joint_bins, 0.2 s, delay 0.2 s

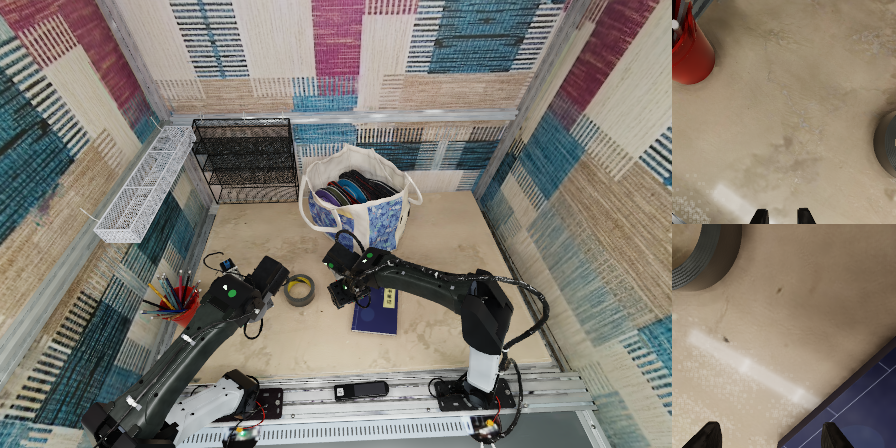R joints 53 109 87 -53 -2 27, 249 35 89, 15 24 -96, 46 -88 -15, 54. L joints -33 59 62 -81 -32 -63, 191 287 192, 44 35 -83, 56 -82 -5, 16. Camera -133 66 869, 65 -2 -76, -4 -100 0

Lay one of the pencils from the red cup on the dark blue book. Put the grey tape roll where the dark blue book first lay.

133 137 140 130 128 116 126 146 130 132 127 131 130 53
